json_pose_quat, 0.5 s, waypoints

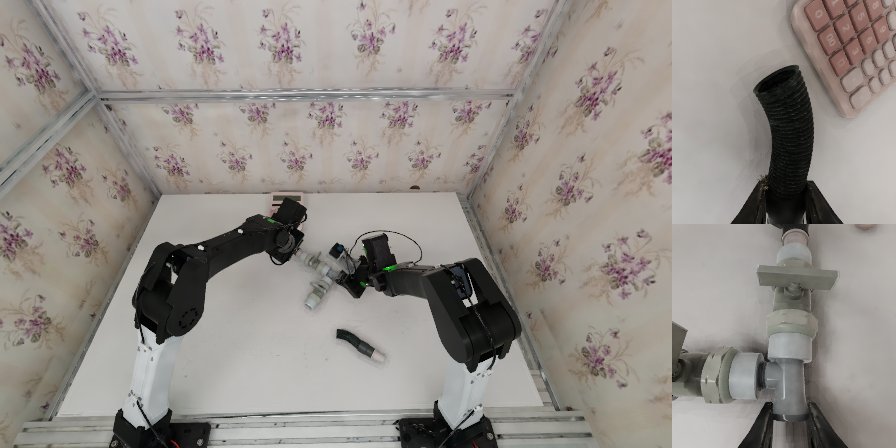R 381 -88 26, 37 60 -71, 85 -53 -2, 25. L 482 67 43, 48 -2 -88, 72 -57 40, 28. Camera -57 -60 791, 64 -2 -77, -2 -100 1
{"right": {"position": [0.381, -0.088, 0.026], "rotation": [0.191, -0.811, -0.443, -0.330], "gripper": 0.025}, "left": {"position": [0.482, 0.067, 0.043], "rotation": [0.121, 0.860, 0.448, 0.213], "gripper": 0.028}}

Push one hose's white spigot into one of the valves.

{"right": {"position": [0.380, -0.087, 0.026], "rotation": [0.191, -0.813, -0.443, -0.326], "gripper": 0.000}, "left": {"position": [0.470, 0.067, 0.029], "rotation": [0.135, 0.855, 0.475, 0.159], "gripper": 0.000}}
